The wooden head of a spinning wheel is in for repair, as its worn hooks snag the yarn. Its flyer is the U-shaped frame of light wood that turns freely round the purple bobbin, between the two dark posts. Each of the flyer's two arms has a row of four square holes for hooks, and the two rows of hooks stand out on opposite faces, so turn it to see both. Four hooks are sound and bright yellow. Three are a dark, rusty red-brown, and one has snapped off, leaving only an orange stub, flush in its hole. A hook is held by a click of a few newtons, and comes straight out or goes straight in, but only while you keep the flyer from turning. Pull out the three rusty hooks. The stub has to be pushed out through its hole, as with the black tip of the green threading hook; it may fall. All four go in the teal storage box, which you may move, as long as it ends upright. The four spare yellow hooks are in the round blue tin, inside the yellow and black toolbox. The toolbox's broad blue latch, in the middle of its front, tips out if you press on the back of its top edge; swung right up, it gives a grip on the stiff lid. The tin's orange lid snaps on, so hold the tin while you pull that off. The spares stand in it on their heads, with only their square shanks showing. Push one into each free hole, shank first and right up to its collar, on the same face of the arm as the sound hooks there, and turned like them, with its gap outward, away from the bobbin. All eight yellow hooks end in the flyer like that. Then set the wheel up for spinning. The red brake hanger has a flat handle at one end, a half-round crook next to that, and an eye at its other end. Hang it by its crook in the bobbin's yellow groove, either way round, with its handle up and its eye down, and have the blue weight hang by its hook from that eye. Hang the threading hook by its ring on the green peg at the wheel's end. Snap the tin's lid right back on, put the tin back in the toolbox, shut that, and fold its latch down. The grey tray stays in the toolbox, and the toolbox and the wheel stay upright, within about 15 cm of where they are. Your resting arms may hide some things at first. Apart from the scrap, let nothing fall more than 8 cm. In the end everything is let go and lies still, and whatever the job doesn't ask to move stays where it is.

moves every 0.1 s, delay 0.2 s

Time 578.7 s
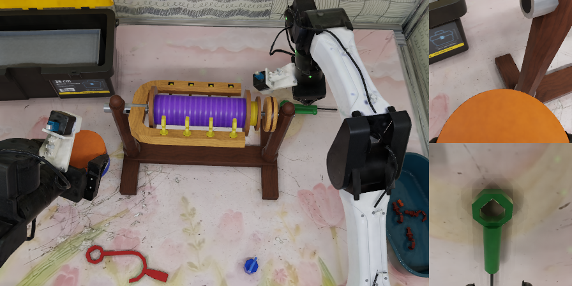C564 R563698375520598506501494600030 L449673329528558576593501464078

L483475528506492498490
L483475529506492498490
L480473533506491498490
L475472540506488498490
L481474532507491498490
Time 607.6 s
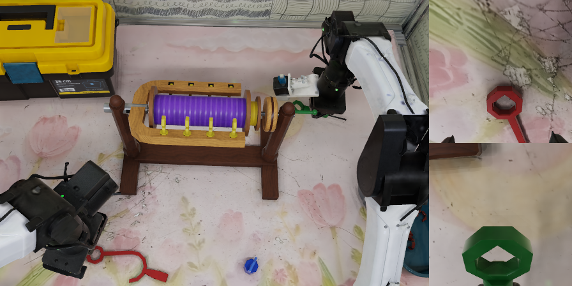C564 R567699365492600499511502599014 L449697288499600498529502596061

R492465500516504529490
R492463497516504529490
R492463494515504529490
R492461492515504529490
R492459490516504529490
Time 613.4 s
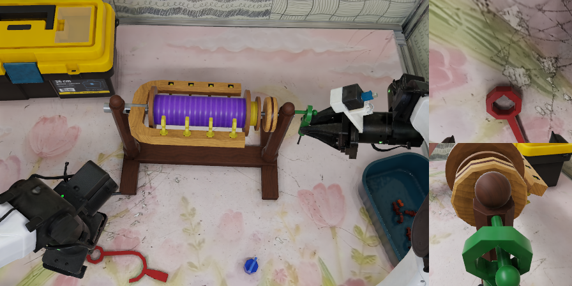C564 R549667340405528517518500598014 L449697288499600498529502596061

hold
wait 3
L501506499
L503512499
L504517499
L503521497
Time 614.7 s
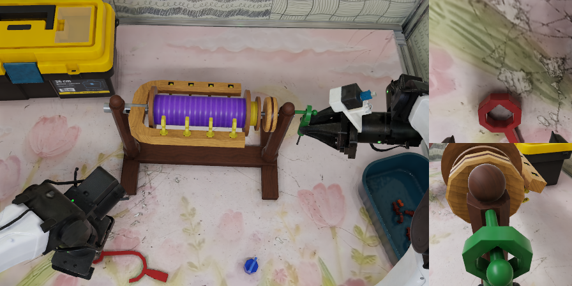C564 R549668341405528517518501598014 L451703288500600499530501595061

L499514497
L499513497
L498514496
L497514496
L497511495
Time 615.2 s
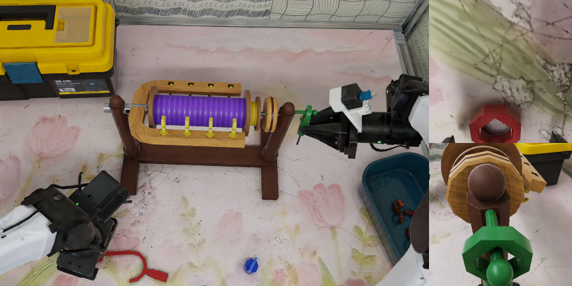C564 R549668341405528517518501598014 L452708289500600499530501595061

L497508495
L496506496
L496505495
L495505494
L496504495
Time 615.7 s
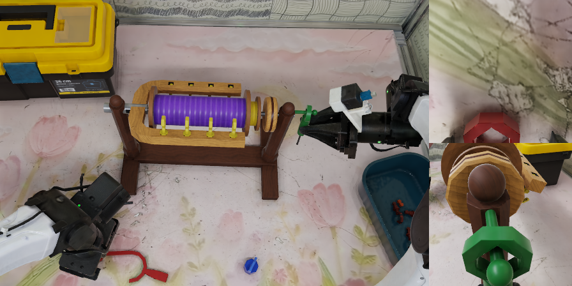C564 R549668341405528517518501598014 L452710289501600500530500596061

L497503497
L499501499
L499501499
L499501499
L499501499
L499501499
L499501499
L499501499
L499501499
L499501499
L499501499
R500500500499500500514 L499501499500500500460
R500500500500500500513 L499501499500500500460
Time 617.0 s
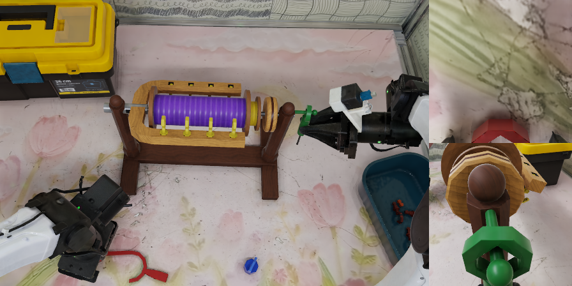C564 R549668341405528517518501598014 L452710288500600499529501596061

R500500499500500500511 L498501497499500500460
L498498497499500501467
L498498497499500501467
L498498497499500501467
R514497497500504500500 L498485497
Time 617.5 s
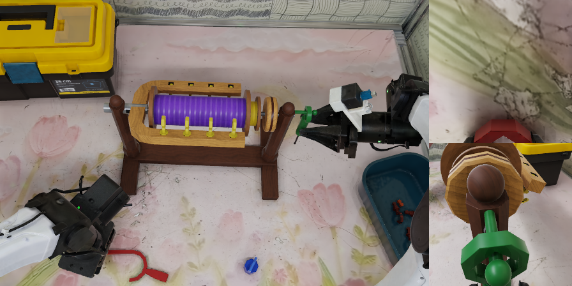C564 R549668341405527517518501598025 L452710289500600500529500596034

R527494495500509499500 L498472497
R535492488502513499500 L496464503497507497490
R538490481504515498500 L497459512497512491490
R516490470509508497500 L497467515495516489490
R496493465513501495500 L497477512494519488490
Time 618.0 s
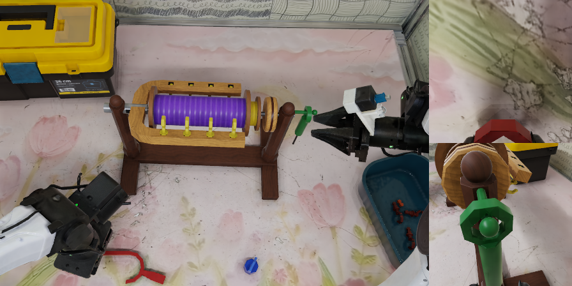C564 R557668340407528525527503596025 L450706288499600498530503595034

R483498461515496494500 L501483509494521488490
R475500465518494493500 L503485514493522487490
R469501469520493492500 L506484520494523485490
R473501477519494492500 L507484521496520485490
R472501483520494492500 L509484525496521485490
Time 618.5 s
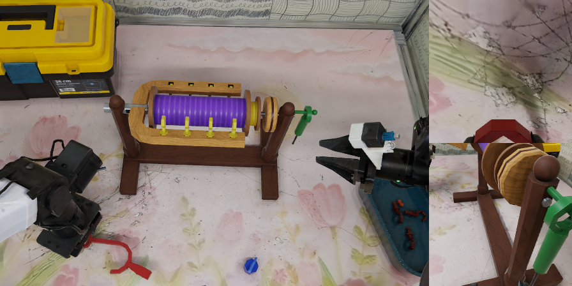C564 R554667325409528530528490595025 L447701294508599488546507589034

R472503486520495492500 L511483529495522484490
R476505489517496493500 L511484528496518486490
R476504492518497492500 L513484531497518485490
R476505496519498491500 L514483532496519485490
R477506496517498491500 L513484532496517486490
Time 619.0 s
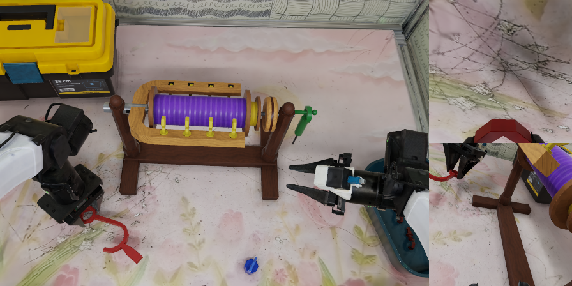C564 R541667314407527525516468593025 L448699305516596478564507577034

R476503497519499491500 L513484534496517486490
R473503498520500491500 L512483531495517485490
R476503499518501492500 L511483526495514487490
R475501502519502492500 L507485513497510490490
R472501504521502493500 L504485500497506492490
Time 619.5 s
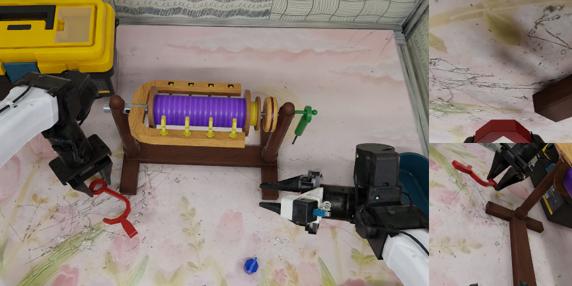C564 R528670306407530519502451587025 L452698320523592469578502563034

R474501503520502493500 L503485496498503494490
R472500504521503494500 L503486500499501494490
R470497507522503495500 L504487503500500495490
R470498505521503496500 L504487503501500495490
R469498508521504496500 L503490503501500496490
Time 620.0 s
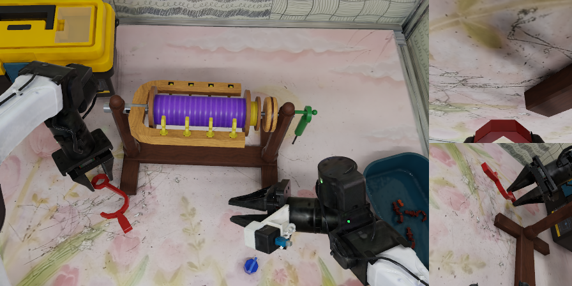C564 R514673300407535515489437577025 L452697321524590464582501557034

R467499509522504496500 L502493501
R465497509522504497500 L501495500
R463493511524504497500 L501497501
R463487514525504499500 L500498501
R464482516525503501500
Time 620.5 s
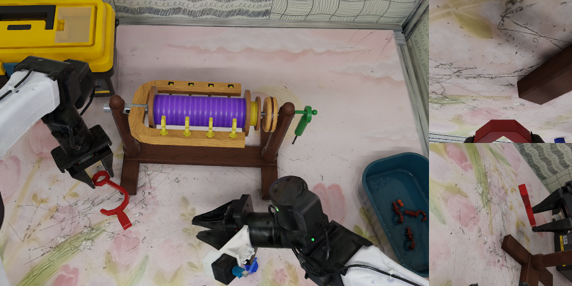C564 R500678294410541512476427564025 L453695322527589464582498557034

R473480518522504503500
R477480517520505504500
R479480515518504504500
R480480514516504504500
R482480514514504504500
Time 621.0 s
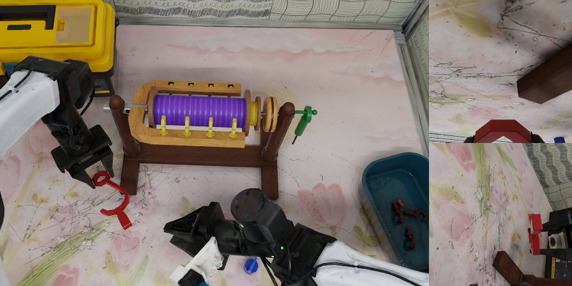C564 R488680292411544515468419550025 L453695321528589464582498557034

R485480514513504505500
R486481513512504505500
R487482513512504505500
R486481512511504505500
R486480512511503505500
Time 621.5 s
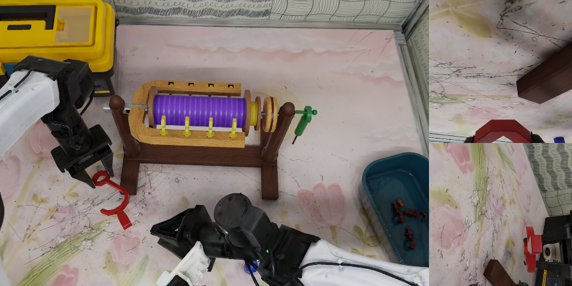C564 R483680291412544516466416543025 L453694322528589464582498557034

R489480513510504506500
R492481513509504506500
R495481513508505506500
R495481513508504506500
R495481512507504506500
